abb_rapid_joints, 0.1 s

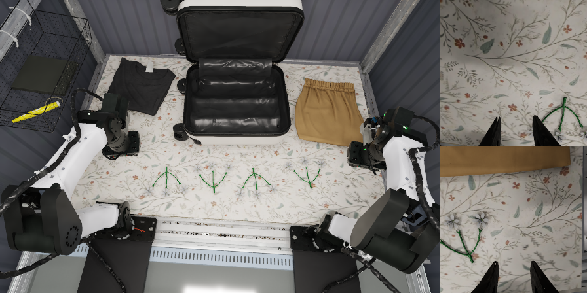R joints -24 72 51 -57 -3 -14, 224 -397 117, 24 -4 -97, -18 -98 0, 34. L joints -2 68 47 -57 -4 -11, 223 312 108, 21 7 -97, 18 -98 -3, 34. Camera -144 1 862, 47 2 -88, 6 -100 0
T_ROB_R: MoveAbsJ [-24.2,71.5,51.3,-56.5,-3.1,-13.9], vmax, fine, tool0;
T_ROB_R: g_MoveTo 34.0;
T_ROB_L: MoveAbsJ [-1.7,68.3,46.9,-56.6,-4.5,-11.4], vmax, fine, tool0;
T_ROB_L: g_MoveTo 34.3;

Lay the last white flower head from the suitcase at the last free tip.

T_ROB_R: g_MoveTo 34.5;
T_ROB_L: MoveAbsJ [-1.4,67.4,48.0,-57.4,-2.7,-10.5], vmax, fine, tool0;
